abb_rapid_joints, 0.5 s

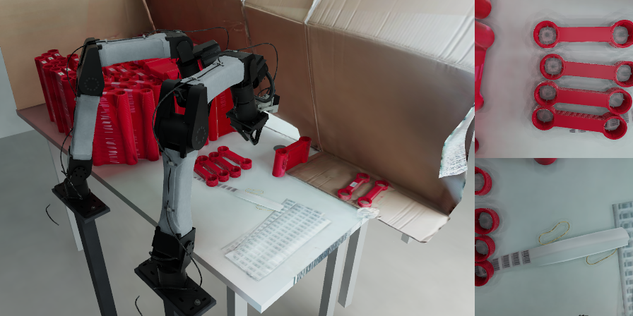R joints 18 103 103 -75 3 18, 371 -120 198, 26 3 -96, -1 -100 -3, 27. L joints -23 107 108 -75 -8 -22, 381 93 199, 30 3 -95, 0 -100 -3, 22. Camera -376 -828 783, 59 61 -53, 71 -70 0
T_ROB_R: MoveAbsJ [17.7,103.1,103.4,-75.3,2.9,17.9], vmax, fine, tool0;
T_ROB_R: g_MoveTo 26.7;
T_ROB_L: MoveAbsJ [-23.3,106.9,107.6,-75.5,-8.4,-21.7], vmax, fine, tool0;
T_ROB_L: g_MoveTo 21.9;

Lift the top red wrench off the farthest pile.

T_ROB_R: MoveAbsJ [19.6,113.6,113.1,-77.0,1.7,19.9], vmax, fine, tool0;
T_ROB_R: g_MoveTo 25.9;
T_ROB_L: MoveAbsJ [-22.5,118.2,113.3,-73.7,-5.6,-21.7], vmax, fine, tool0;
T_ROB_L: g_MoveTo 21.1;
